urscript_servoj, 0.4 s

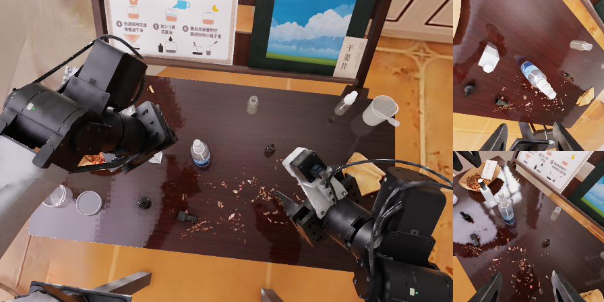R joints -5 63 58 -50 -36 -44, 278 -149 210, 50 56 -66, 76 -65 2, 55. L joints -20 93 92 -73 13 -56, 317 80 197, 17 -29 -94, 53 -78 34, 50. Camera 179 -53 760, 24 3 -97, 14 -99 0
servoj([-0.0874, 1.1010, 1.0080, -0.8745, -0.6343, -0.7633]) # right
rq_move(102) # right
servoj([-0.3413, 1.6297, 1.6106, -1.2673, 0.2255, -0.9718]) # left
rq_move(118) # left

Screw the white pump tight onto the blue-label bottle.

servoj([-0.0868, 1.0908, 1.0064, -0.9228, -0.6442, -0.7665]) # right
rq_move(99) # right
servoj([-0.4256, 1.7945, 1.8039, -1.4268, 0.0881, -1.4207]) # left
